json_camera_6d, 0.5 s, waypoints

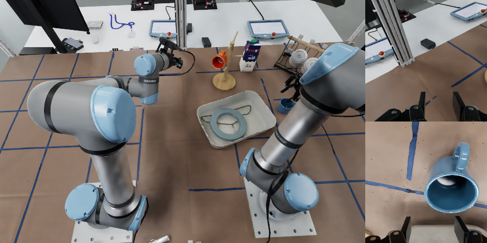R 541 -133 1044, -45 47 76, 23 88 -42, 58. L -34 -320 997, 34 -37 86, 86 49 -13, 38. Camera 940, -2 -51 -86
{"right": {"position": [0.541, -0.133, 1.044], "rotation": [0.865, 0.015, 0.501, 0.227, 0.880, -0.417], "gripper": 0.058}, "left": {"position": [-0.034, -0.320, 0.997], "rotation": [0.376, -0.787, -0.489, 0.860, 0.493, -0.131], "gripper": 0.038}}

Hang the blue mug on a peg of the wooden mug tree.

{"right": {"position": [0.586, -0.140, 1.064], "rotation": [0.871, 0.215, 0.441, 0.044, 0.861, -0.506], "gripper": 0.059}, "left": {"position": [-0.034, -0.320, 0.996], "rotation": [0.376, -0.788, -0.488, 0.861, 0.492, -0.132], "gripper": 0.038}}
